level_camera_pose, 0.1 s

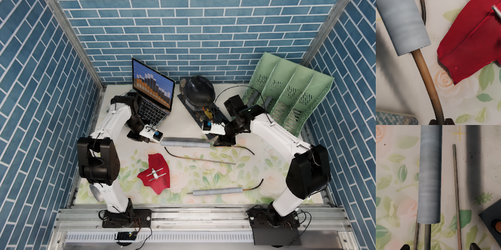R 109 782 391, -51 86 1, 4 2 100, 47. L -201 814 408, 23 96 -13, -44 -2 -90, 5. Camera 935, -1 86 51, 100 2 0
R527696348449586501504502600047 L450704352523596487456498410005

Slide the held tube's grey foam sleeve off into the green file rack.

R526697348449586503506500600048 L450704352523596487456498410000
